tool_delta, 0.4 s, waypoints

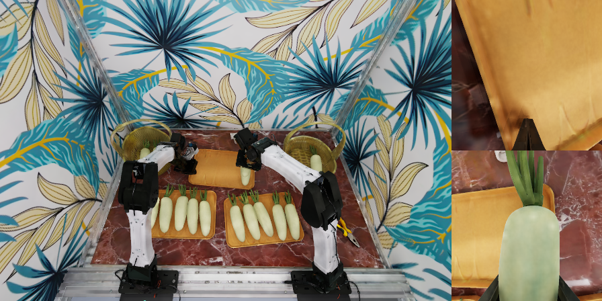R 96 771 533, -5 91 42, 98 13 -17, 49. L -146 872 550, 40 90 15, 88 -34 -33, 0. Camera 889, 0 79 62, 100 -1 0

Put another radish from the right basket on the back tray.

R500447551499493491478 L478491517502492496500
